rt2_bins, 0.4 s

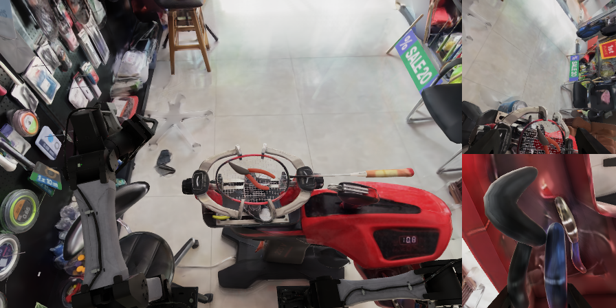R 22 -653 790, 6 -3 -100, 24 97 -1, 46. L 375 240 1321, 80 -32 -51, 18 -68 71, 69. Camera -90 4 1902, 55 1 -83, -1 -100 -2

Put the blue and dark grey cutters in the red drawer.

0 127 129 99 128 127 128 252 128 128 128 128 128 128 63
